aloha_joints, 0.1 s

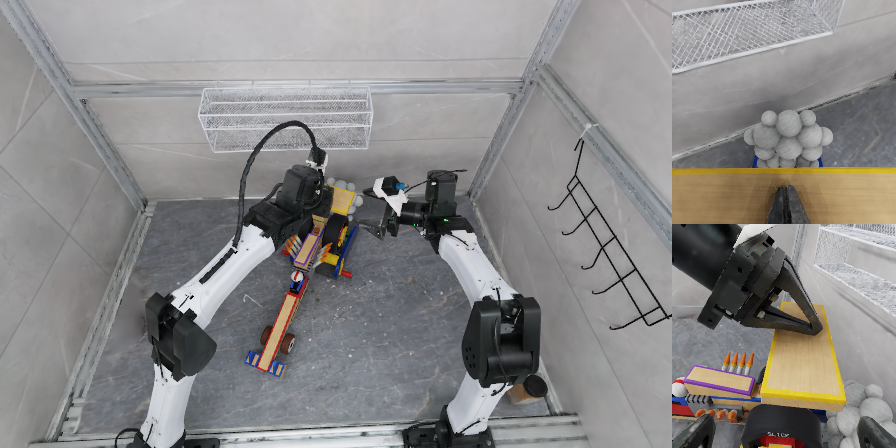R joints 3 104 86 -8 -65 -34, 463 -133 287, 34 92 -19, 93 -31 17, 83. L joints -37 125 128 -32 -14 -7, 523 -33 291, 82 -32 -46, -36 -93 0, 0. Camera -67 -30 912, 61 -4 -79, -5 -100 2
[-0.645, 2.178, 2.237, -0.563, -0.237, -0.128, 0.00, 0.044, 1.818, 1.508, -0.136, -1.136, -0.594, 0.92]

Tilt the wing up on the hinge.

[-0.644, 2.149, 2.236, -0.504, -0.238, -0.124, 0.00, 0.039, 1.875, 1.561, -0.092, -1.153, -0.527, 0.94]
